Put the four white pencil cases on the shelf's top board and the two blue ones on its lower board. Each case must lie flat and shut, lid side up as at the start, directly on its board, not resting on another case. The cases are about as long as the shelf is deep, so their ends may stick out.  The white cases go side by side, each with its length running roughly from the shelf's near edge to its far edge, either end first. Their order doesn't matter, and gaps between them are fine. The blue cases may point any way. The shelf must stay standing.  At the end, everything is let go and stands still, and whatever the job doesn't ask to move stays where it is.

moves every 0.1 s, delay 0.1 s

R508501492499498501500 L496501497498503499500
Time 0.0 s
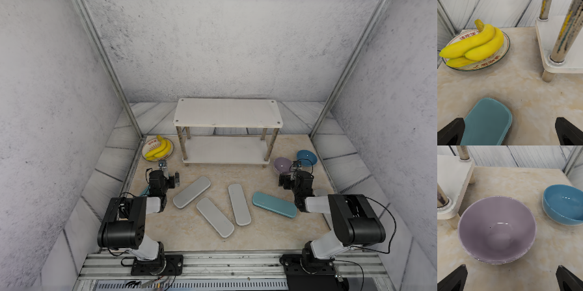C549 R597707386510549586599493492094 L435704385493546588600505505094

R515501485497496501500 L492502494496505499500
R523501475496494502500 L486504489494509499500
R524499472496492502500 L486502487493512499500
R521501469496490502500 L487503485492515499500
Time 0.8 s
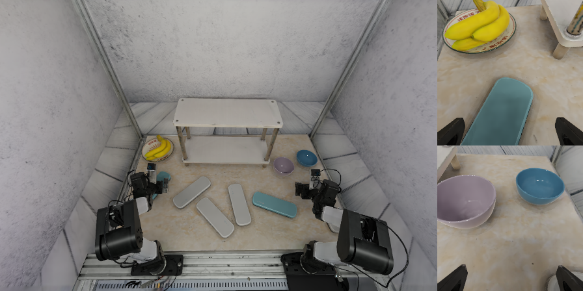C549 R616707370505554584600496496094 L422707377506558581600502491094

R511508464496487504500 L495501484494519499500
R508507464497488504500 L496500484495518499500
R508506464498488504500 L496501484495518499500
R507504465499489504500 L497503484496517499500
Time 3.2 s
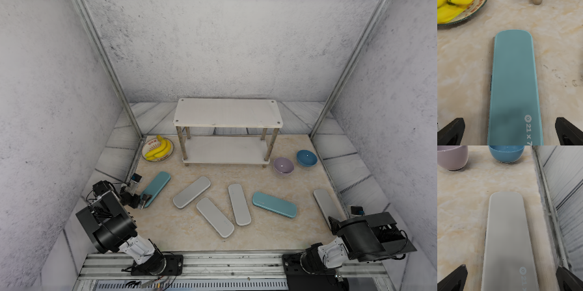C549 R641712331498553584600497504094 L408711361532569565588502453094

R495493502504499505500 L505496500501502495500
R496493502504500505500 L505496500501502495500
R496493502504500505500 L504497500500501496500
R497494502503500504500 L503498500
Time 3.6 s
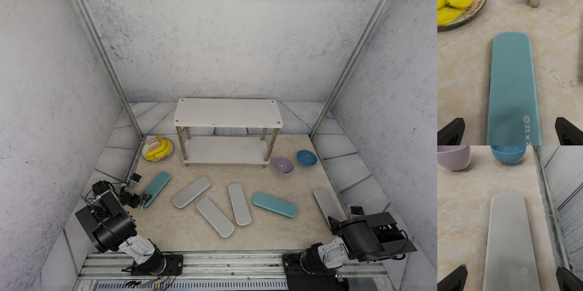C549 R641711331497552585600498505094 L409710361535568565588500452094

R497496502502500503500 L502499500
R498499501
hold
hold
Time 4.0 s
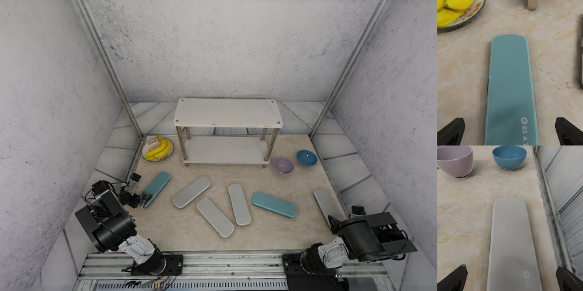C549 R640710332495550586600501505094 L409710361536567565588499452094

hold
hold
R502501500500497500500 L500508499
R505502501500494500500 L500516498500499501500
R505509501500495500500 L501524498
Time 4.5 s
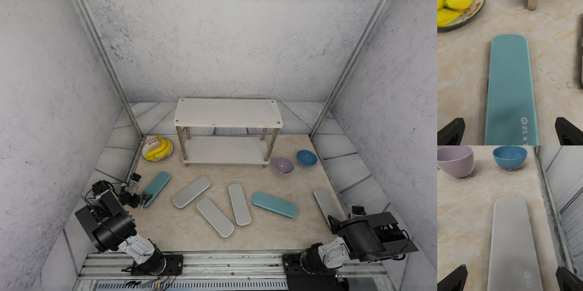C549 R641710332493550586600502507094 L409711361536567565588499452094

R501514500500496499500 L502529496
R496520500 L501528497
R498524500 L499526499
R498526500 L498519500
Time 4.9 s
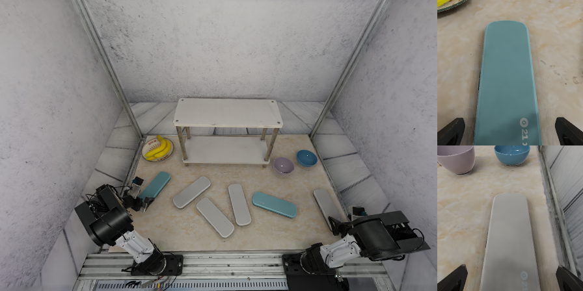C549 R641715332490550586599504509094 L410719360537568564588497452094

R498525500500499497500 L498515500
R500519500500499496500 L499509499
R500514500500499496500 L500506498
R500509500500500496489 L501505497500498500489
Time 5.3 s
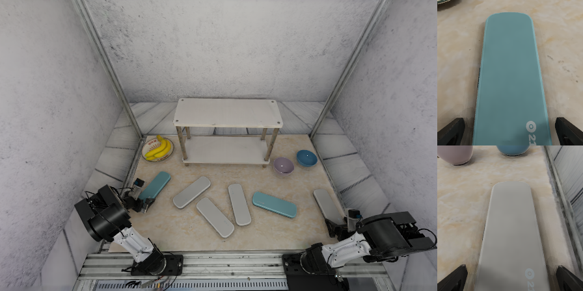C549 R641721332490550586599504509094 L409722361536567565588499452094

R498506500500500497489 L502505496499498500489
R497504499500500498494 L502505496499499499494
R497503500 L502505496
R496503499 L501504497
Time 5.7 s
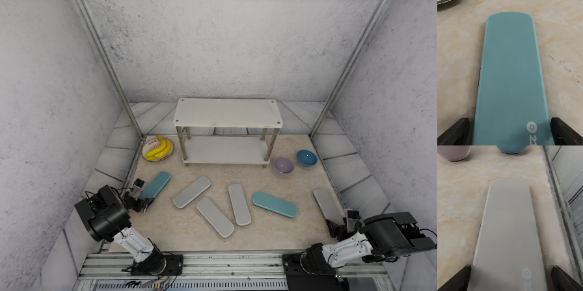C549 R642722332491550586600501509084 L410722361536567565588499453084

R496503499 L501503497
R497502500500499500460 L501502498499499500460
R499501500500499500460 L500501499500499500460
R500500500500500500460 L499501500500500501460
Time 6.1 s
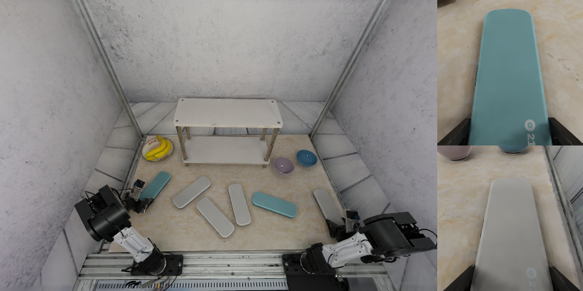C549 R641723332491550586600501510075 L410723360536567565588499453075

R500500500500500500460 L500501499500500501460
R500501500500500500460 L500501499499500501460
R500489500 L500489499
R500476500 L500477499
R500454500 L499454500
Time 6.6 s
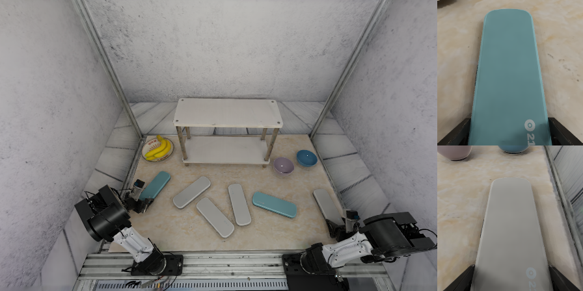C549 R640722332490550586600502510075 L410722360536567565588497453075

R503435500 L498433502
R502449500 L496444504
R495472499499500503490 L500466501
R490493499499500507490 L506491496498501497490
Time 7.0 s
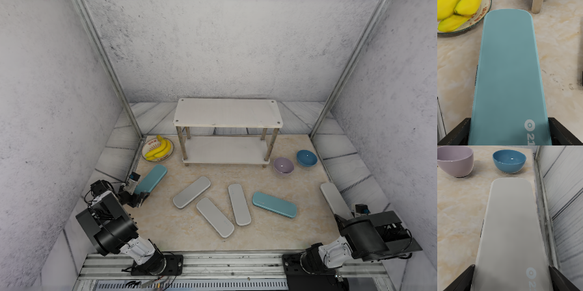C549 R643706332494550586599496510075 L408706361533567567589503454075

R492498499499500506490 L506498496497501497490
R496497499499500503490 L502496500
R498497500 L501495501
R500497500 L500495502
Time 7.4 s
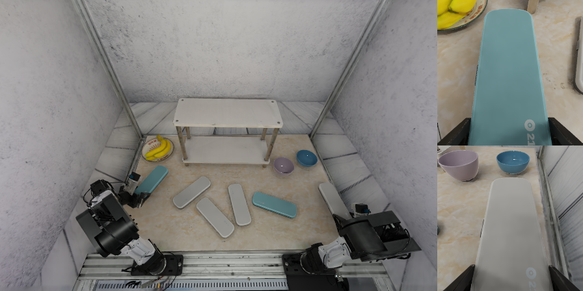C549 R641706332491550586600502510075 L410707359536568564589497454075

R502497500 L498494503
R503497500 L498495504
R503497500 L498496503
R503498500 L499498502
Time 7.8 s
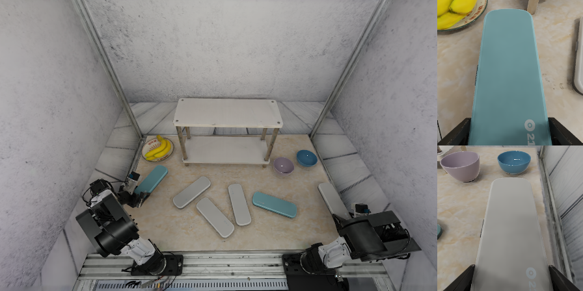C549 R641706332491550586600502510075 L410706360535568564589498454075

R502499500 L499498501
L500498501
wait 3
R496491506 L507497502
R492482511499498499490 L515495504500501500490
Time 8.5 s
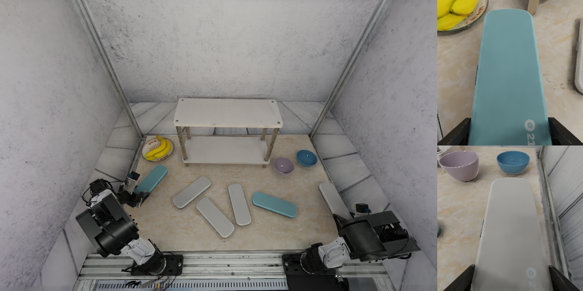C549 R641705332491551586600501509075 L410706360535568565588498453075

R486472517 L522494505500502500490
R483468520499498502490 L525497504499502500490
R482469520498499505490 L524501501
R482469520498500506490 L523503501497500499490
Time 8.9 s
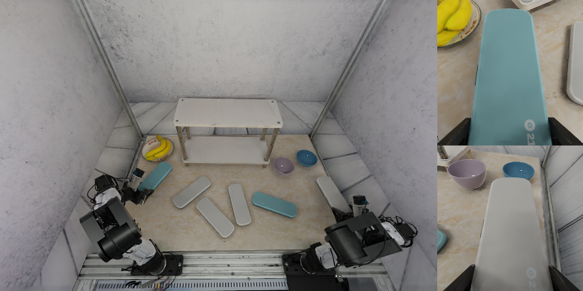C549 R636695338490551585599495515075 L417702363537567564586501449075

R482469519498501506490 L521502501497500499490
R482468519498502506490 L521501502497500499490
R489477513498502505490 L515503500497499499490
R490477514498503505490 L515503499497499499490
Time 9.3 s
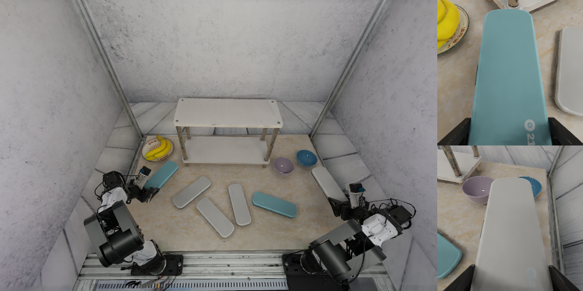C549 R629684345486551585598497518075 L423701364540567563584501446075

R489476515498503505490 L516504499497499499490
R484469519499502504490 L520503500
R490473514500502502490 L516503499
R491473514500503502490 L514503500499499500490
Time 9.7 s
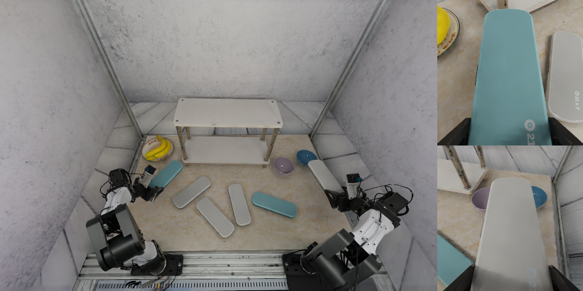C549 R624675349484551584598499519075 L429700365541568561583500444075

R490473515499503503490 L515502500
R486467519500502502490 L519502501499500500490
R492472515501503501490 L515502500
R493473515501504501490 L513502502
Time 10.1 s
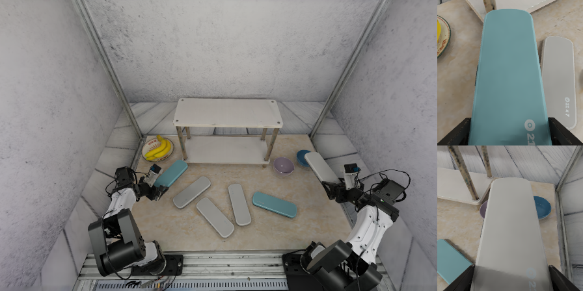C549 R618666354482551584598500521075 L435698365543567560582500442075

R491473517501504502490 L514503502499498499490
R487466521502503501490 L518502502499499499490
R492471517502503500490 L513503502
R493471517502505500490 L512502504
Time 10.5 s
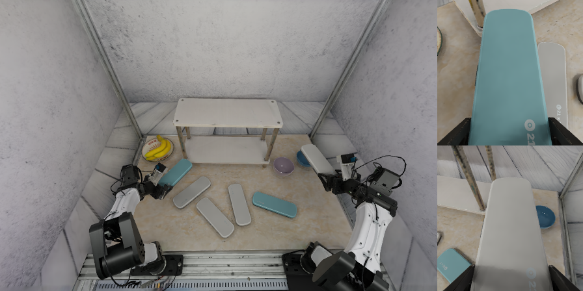C549 R613658359481551584598502522075 L440697366545567559581499441075

R491471518502505500490 L513502505
R486466522503504500490 L517501506
R493472518503505500490 L512501505
R494473520502506500490 L510501507500496501490
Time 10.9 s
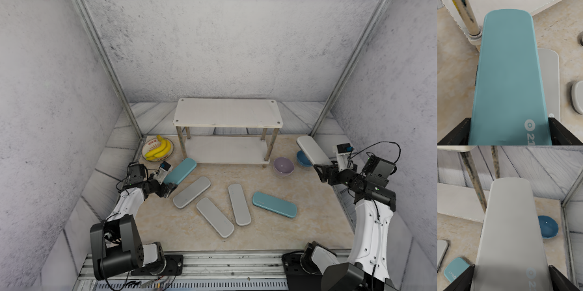C549 R606648363480549585597501522075 L446696368545567559580499440075

R491474522502506500490 L510501510500495501490
R485468526503505500490 L513500512500495501490
R492473521504505499490 L509500511501495500490
R493474522504507500490 L507498515501493500490
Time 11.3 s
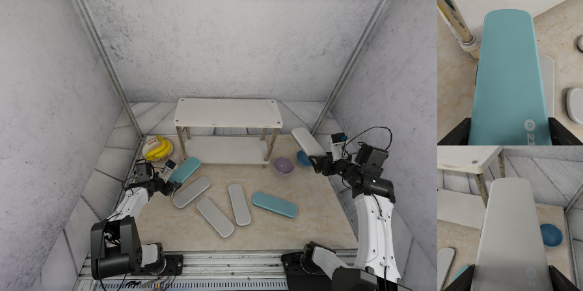C549 R599641368479549585597502523075 L451696369545568558580498440075

R489474524504507500490 L508497519501492501490
R483470527504506500490 L511496522501492501490
R481468528505506500490 L513495527502490500490
R483470528506508500490 L513494531503488500490
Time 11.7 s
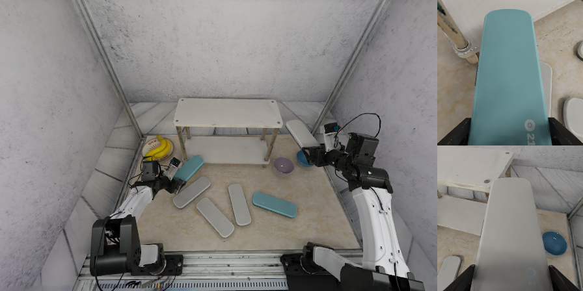C549 R591634373480549585597502523075 L456696372543569559582497443075

R481474528506509500490 L516494534504486500490
R479476529506509500490 L517493536505484499490
R477476530507509500490 L517492537507482499490
R476475530508510500490 L516491538508481498490
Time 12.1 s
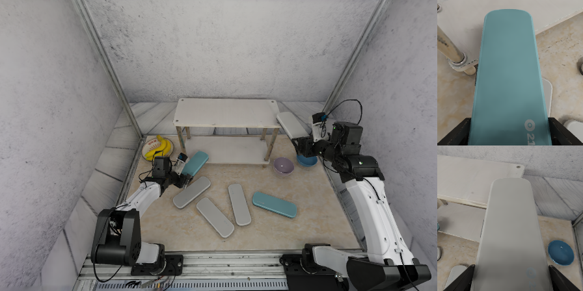C549 R580629379480548585597501522075 L464696379538568562586498449075

R475477530508510501490 L515491539509480498490
R474477530509510501490 L515489540510479498490
R473478531510510502490 L515489540511479498490
R472479531511510502490 L516489540512479497490
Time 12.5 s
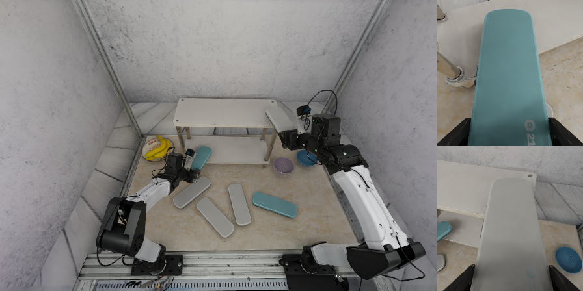C549 R568627384482548586598499521075 L472696387531566569592499460075

R470479531511510502490 L515489540512479497490
R469479531512510503490 L514490540511478497490
R469479531512510503490 L513490541511479498490
R469481531512510504490 L512490541510480498490
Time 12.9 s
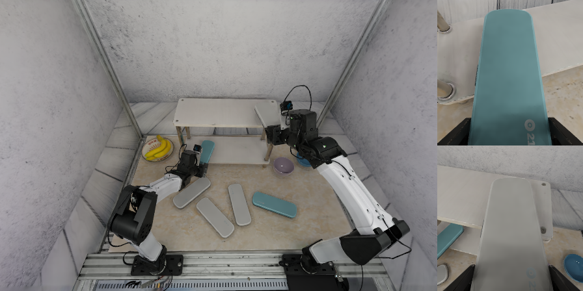C549 R556627390485546587598497518075 L479696396522562575596500473075

R469481533511510504490 L509493540509482498490
R469483534511510504490 L507496539507484498490
R470485537510510504490 L503500537505487499490
R471488538508509504490 L501503535503489500490
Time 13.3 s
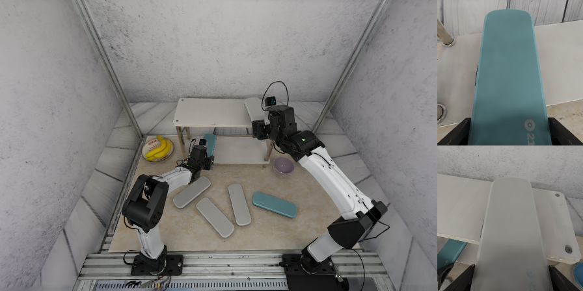C549 R544626397488544589599496515075 L484695407514559580599500483075

R479491540506508503490 L498507530500492500490
R487496540504507503490 L496513525497493501490
R495504536500507502490 L495518520495494501490
R499510532498506501490 L493521517494494501490
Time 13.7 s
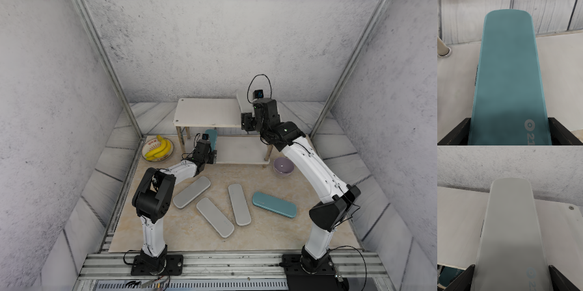C549 R536625408489542590599498513075 L486696414512560579599500485075

R503509525498505501490 L492518512496495501490
R504513520497504501490 L492518509496495501490
R502513516497503501490 L493516508497496501490
R499512516498502502490 L494515509497496500490
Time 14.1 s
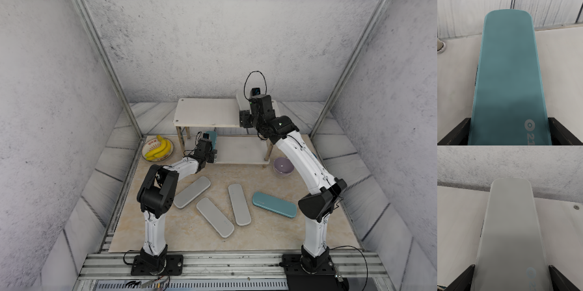C549 R537629412492547588599497510075 L486700416510564576599500486075

R498512515498502502490 L494514508497496500490
R499512515499502502490 L493513507498496500490
R499511514499503502490 L494513507498496500490
R499509513500503502490 L494512507499496500490
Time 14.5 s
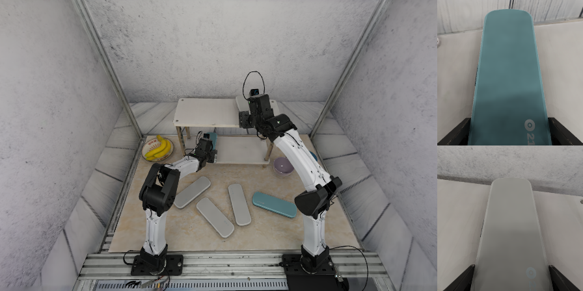C549 R537632413492551585599497511075 L486703417510567574599500486075

R499508514500503502490 L494512508499496500490
R499509513500503502490 L493512507498496500490
R500506513501503502490 L493510507499495500490
R500505512502502502490 L493509506500495500490
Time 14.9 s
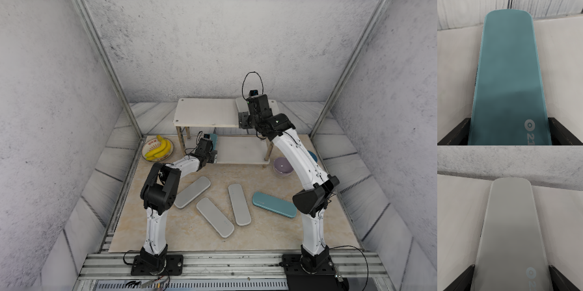C549 R537634414493553584599498510075 L486704417510568572599500486075

R500505512502502501490 L494508506500496500490
R500505512502502501490 L494507506501496501490
R500505512502502501490 L494507506501496501490
R500505512502502501490 L494507506501496500490
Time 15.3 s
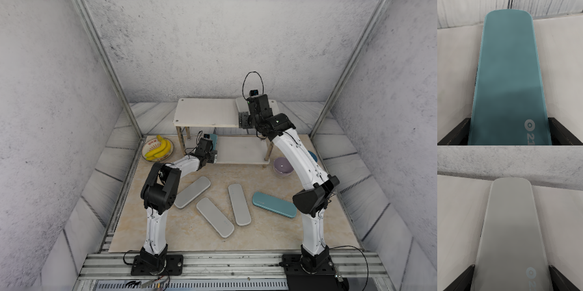C549 R537634414492553584599498510075 L486705417510569572599500486075

R500505511502502501490 L494506506501496500490
R498504509 L494503505501496501490
R498503506 L494502503501497501490
R499502503 L496502501
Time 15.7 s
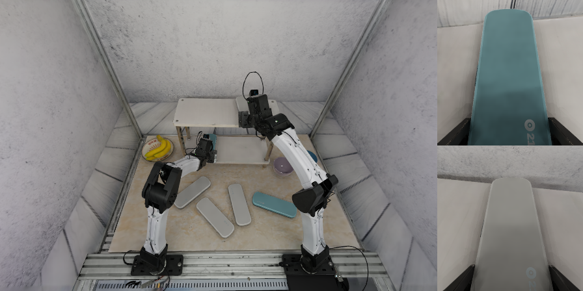C549 R536635417492552585600499509075 L485706419508568573599500489075

L497501500
hold
R502501499
R502501499 L501501499
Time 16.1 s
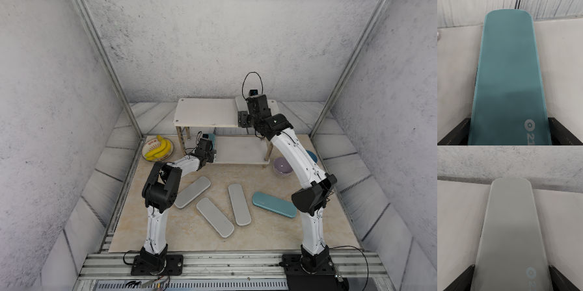C549 R536635417493551585600500509075 L484706419507568573600500490075

R501501499 L501501499
L501501499
L501501498
L501501499
L501501499
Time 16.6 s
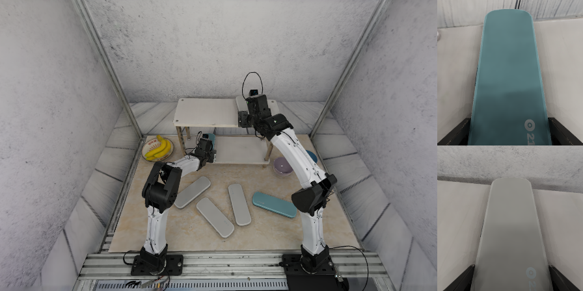C549 R537635417493551586600499508075 L484706419507568573600500490075

hold
hold
hold
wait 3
R501501499499500500521 L501501499499500500520
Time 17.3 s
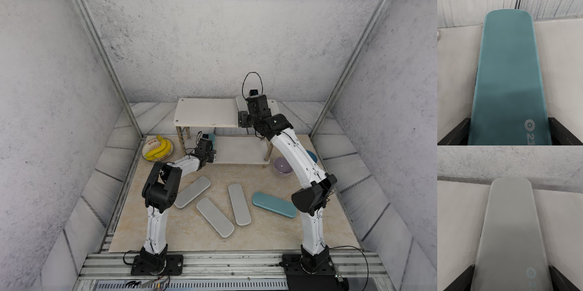C549 R537635417493551586600499508075 L484706419507568573600500490075

R501501499499500500521 L501501499499500500520
R500501499499500500518 L501501499499500500518
hold
R499497501
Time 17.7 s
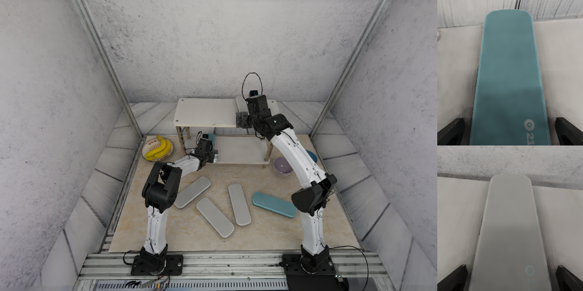C549 R537636417494553585600498508094 L484706419507568573600500490093

R499496501
R499485498506500501500 L500495498502500500500
R500473494510500501500 L499490497504500500500
R502466483513500501500 L499482494506500499500
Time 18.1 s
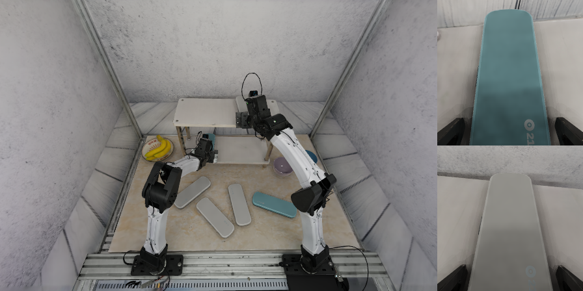C549 R537637417495552585600498507094 L484707419507568573600500490093

R503457470514500502500 L498472492510500499500
R502460458513498502500 L499464488512500499500
R501464454512498503500 L500460485513500499500
R499482457508497502500 L501461484512501498500
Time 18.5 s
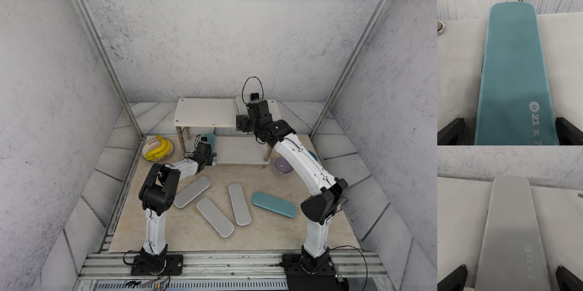C549 R537632407494547588600498508094 L482705414507566575600500491093

R496496462504496502500 L501466482510501498500
R492508467502496502500 L497472480508503499500
R491515469500495502500 L496478479507504499500
R489516469500495503500 L494482479506507499500
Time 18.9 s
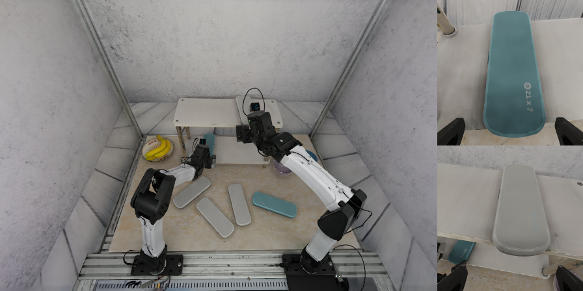C549 R535638395490549587599496513094 L481701406508563577599500490093

R489514470501494504500 L494484480505510499500
R487512471502494504500 L493486481504513499500
R486512471503493505500 L491487483504514499500
R484513472503493505500 L489488483504515499500
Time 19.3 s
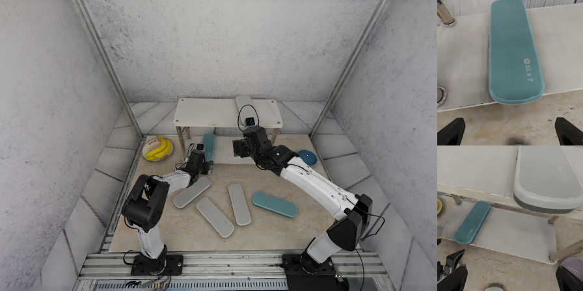C549 R531648386486553584598495520094 L478702399514564576598500481093

R484515473503493505500 L491490483503516499500
R484514474503493505500 L493491482503517499500
R484515475503493505500 L494491482504518498500
R484515475503492506500 L494491480504517498500
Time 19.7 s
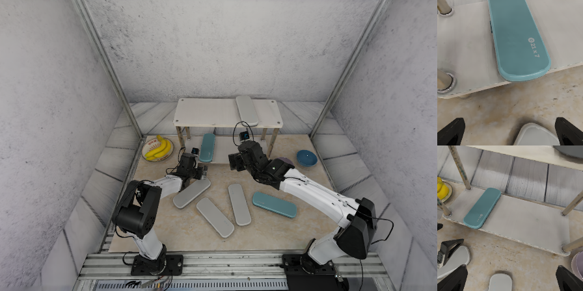C549 R526659377480555581596495527094 L473704393523565572595500470093

R484515475503492506500 L495491480504517499500
R483515474503492506500 L496490480505517499500
R482514473503491506500 L496491479506517499500
R482515473502491506500 L495493477505516498500
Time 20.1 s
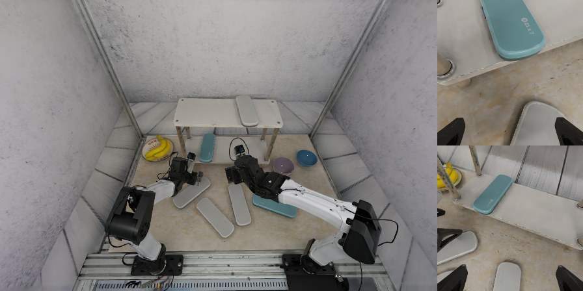C549 R521669369474556578594494535094 L469706386532566568591499459093

R483516474502492506500 L496493477506515498500
R483516473502491506500 L497492479506515498500
R483517473502491506500 L497492478507515498500
R484517473502491506500 L496492479507515498500
